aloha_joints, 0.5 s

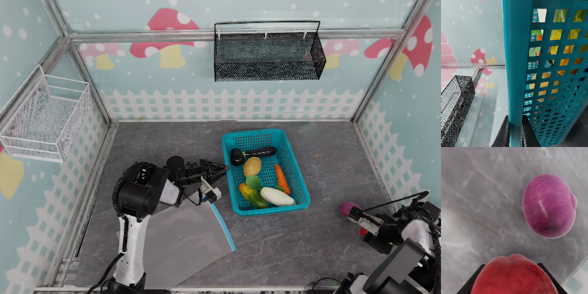R joints -47 72 36 -41 -22 -100, 196 -428 48, 40 9 -91, 76 -58 28, 54. L joints -17 128 54 75 61 90, 405 33 103, 23 -97 0, -1 0 -100, 12. Camera -121 48 887, 63 0 -78, 0 -100 0
[-0.291, 2.242, 0.946, 1.301, 1.056, 1.566, 0.13, -0.827, 1.257, 0.636, -0.715, -0.376, -1.744, 0.58]

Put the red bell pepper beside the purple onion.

[-0.291, 2.242, 0.946, 1.301, 1.056, 1.566, 0.03, -0.822, 1.277, 0.585, -0.667, -0.389, -1.735, 0.85]
